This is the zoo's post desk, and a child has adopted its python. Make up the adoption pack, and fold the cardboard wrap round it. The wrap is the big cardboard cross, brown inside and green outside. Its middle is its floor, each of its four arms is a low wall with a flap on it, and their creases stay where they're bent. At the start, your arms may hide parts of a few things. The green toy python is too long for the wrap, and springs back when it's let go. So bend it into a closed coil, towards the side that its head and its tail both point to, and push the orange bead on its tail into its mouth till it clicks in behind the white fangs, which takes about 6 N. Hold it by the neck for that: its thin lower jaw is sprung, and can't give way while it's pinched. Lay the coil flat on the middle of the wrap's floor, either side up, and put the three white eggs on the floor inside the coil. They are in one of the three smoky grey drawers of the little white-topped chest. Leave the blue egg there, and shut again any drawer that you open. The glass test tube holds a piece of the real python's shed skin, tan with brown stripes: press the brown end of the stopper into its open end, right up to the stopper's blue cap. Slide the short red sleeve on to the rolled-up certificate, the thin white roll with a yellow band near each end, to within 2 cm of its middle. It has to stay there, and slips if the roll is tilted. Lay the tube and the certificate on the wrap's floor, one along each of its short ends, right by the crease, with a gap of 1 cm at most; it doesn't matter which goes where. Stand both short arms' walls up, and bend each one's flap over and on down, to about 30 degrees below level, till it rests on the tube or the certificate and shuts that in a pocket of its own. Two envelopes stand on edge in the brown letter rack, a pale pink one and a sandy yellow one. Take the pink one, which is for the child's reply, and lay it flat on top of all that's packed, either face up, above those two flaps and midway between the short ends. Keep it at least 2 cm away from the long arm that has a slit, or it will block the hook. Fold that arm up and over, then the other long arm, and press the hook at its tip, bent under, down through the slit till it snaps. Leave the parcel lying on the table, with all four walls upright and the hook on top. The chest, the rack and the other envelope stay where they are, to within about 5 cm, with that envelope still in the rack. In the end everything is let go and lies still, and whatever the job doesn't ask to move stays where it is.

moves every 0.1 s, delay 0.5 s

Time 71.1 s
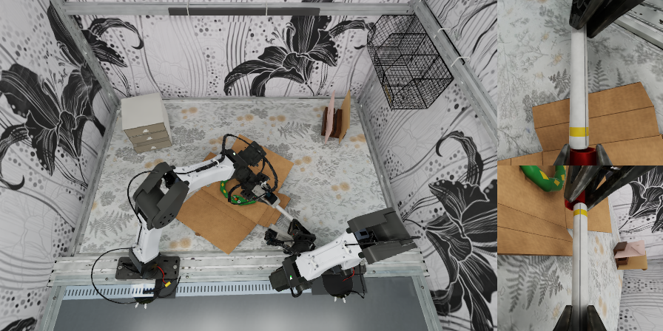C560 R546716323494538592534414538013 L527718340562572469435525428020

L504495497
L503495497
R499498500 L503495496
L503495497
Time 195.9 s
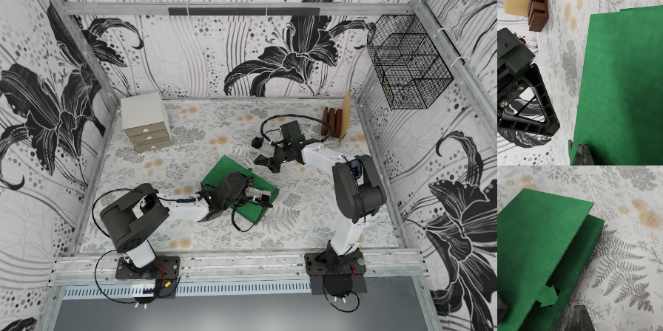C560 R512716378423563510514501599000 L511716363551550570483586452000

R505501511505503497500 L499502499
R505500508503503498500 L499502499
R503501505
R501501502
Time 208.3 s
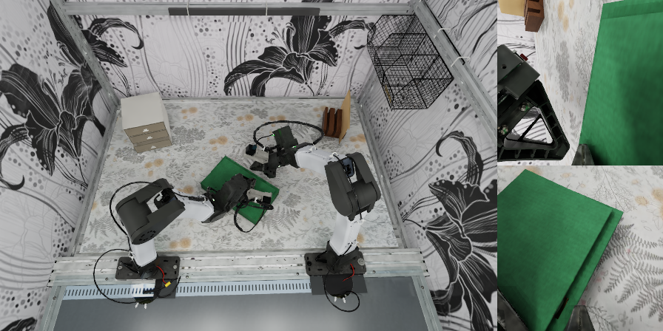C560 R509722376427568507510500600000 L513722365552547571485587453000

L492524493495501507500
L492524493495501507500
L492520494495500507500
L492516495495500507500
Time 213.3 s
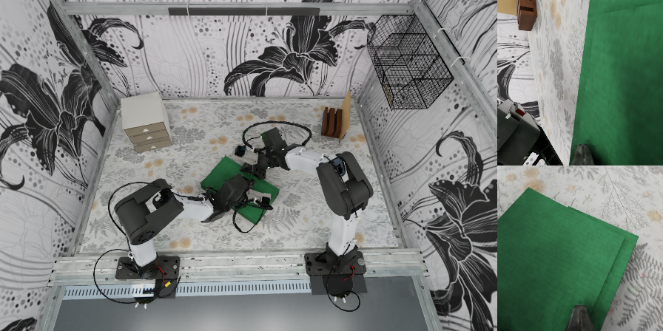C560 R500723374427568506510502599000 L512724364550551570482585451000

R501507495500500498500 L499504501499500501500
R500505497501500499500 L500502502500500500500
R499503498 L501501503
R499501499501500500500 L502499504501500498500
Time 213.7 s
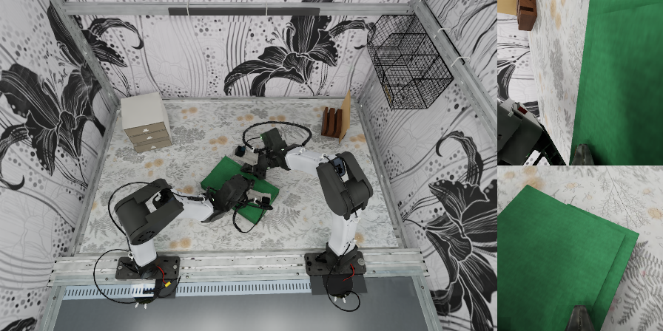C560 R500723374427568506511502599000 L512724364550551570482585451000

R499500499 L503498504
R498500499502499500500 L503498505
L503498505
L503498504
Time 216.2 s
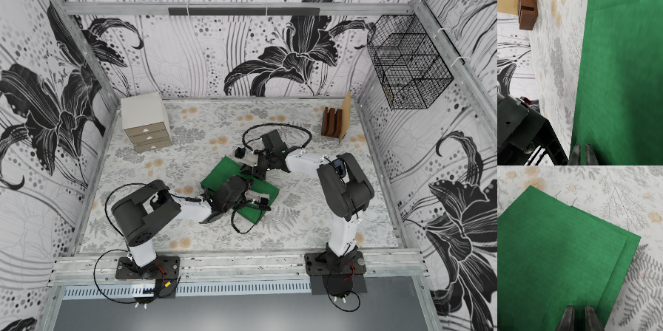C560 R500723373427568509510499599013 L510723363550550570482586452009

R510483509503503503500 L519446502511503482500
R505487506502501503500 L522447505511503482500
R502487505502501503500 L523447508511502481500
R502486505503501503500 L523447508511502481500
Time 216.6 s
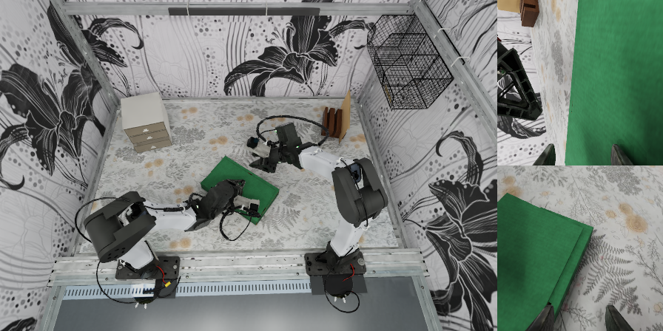C560 R510714381426564522522492597045 L501719355550551570481585451045

R502486505503501503500 L523447508511502481500
R502486505503500503500 L523447508511502481500
R501487505503500503500 L523448508511502482500
R500489504502500503500 L522452509511502483500
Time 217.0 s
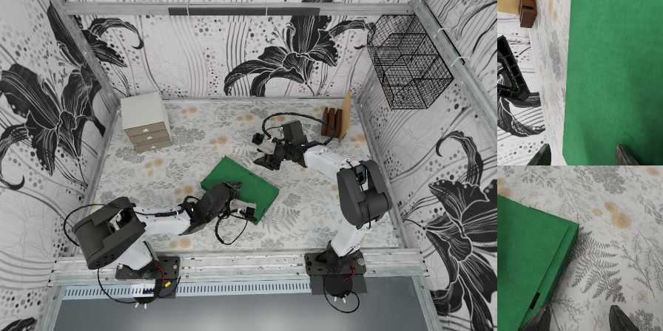C560 R513712383427563525525491596050 L499718353550552569480585451050

R498491502 L519458509510501484500
R497493501 L514467508508501487500
R497494502 L510475506506501490500
R498496502 L507481504505500493500
R499497502 L505485503504500494500
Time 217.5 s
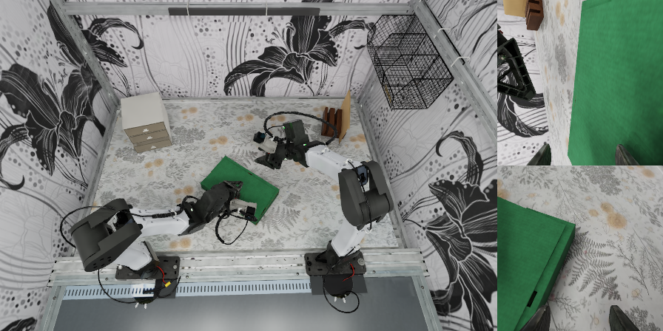C560 R515711384427563527526490596050 L501715353553549570482586453050

R499497502 L503490502503500496500
R499498502 L501495502
R499498502
L499502500
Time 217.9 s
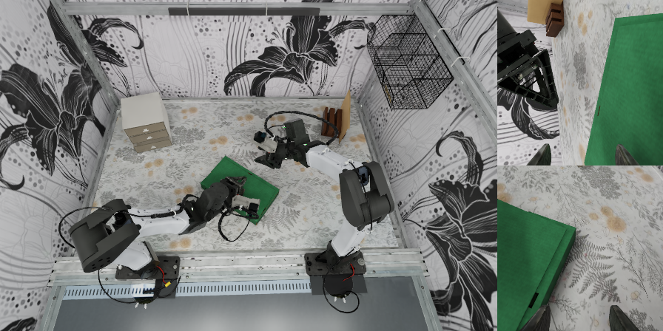C560 R514709384426561526526490596050 L504709354557541571489590458050

L499503500
L499503500
L498503500
L499503500
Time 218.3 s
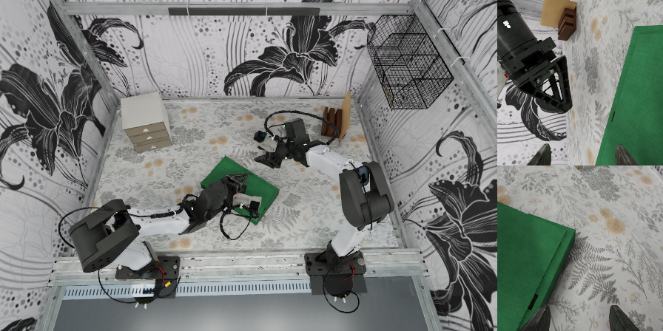C560 R514709384425561527526490596050 L505705355559535572493592461050

L499503500
L499503499
L499503499
L499503500
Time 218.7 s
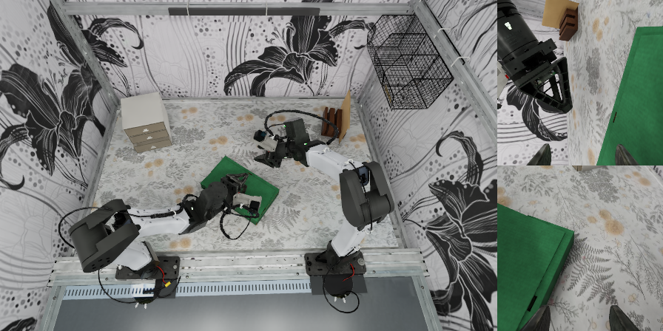C560 R514708384425560527526490596050 L505705355559535572494592461050

L499503500
L499503500
L499503499
L499503500
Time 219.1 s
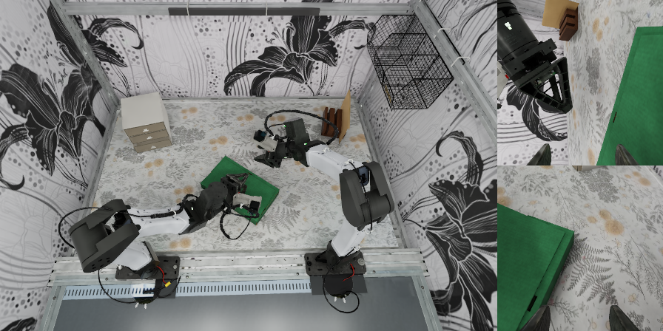C560 R514708384425560527526490596050 L505705355559535572494592461050

L499503500
L499502500
L500502499
L500502499
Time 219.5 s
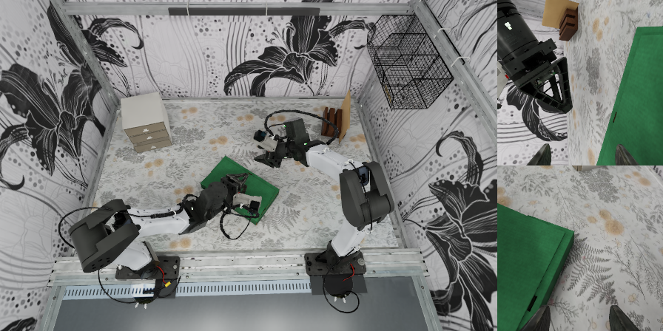C560 R514708384425560527526490596050 L505705355559535572494592461050

hold
hold
hold
hold
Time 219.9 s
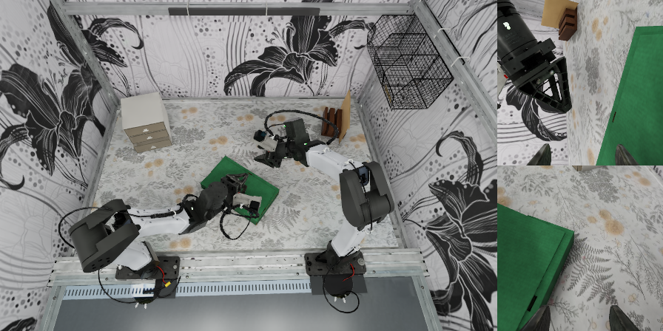C560 R514708384425560527526490596050 L505705355559535572493592461050

done
